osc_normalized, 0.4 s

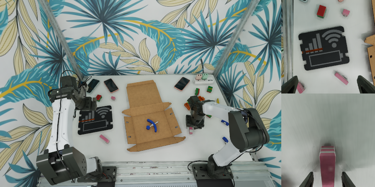R 254 -255 20, 0 1 -100, -20 -98 -1, 43. L 294 360 231, 41 0 -91, 0 -100 0, 93. Camera -128 65 859, 62 0 -78, -2 -100 -2

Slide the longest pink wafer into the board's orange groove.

[0.000, 0.007, 0.002, 0.010, -0.002, -0.013, 0.46, 0.000, 0.000, 0.000, 0.000, 0.000, 0.000, -1.00]
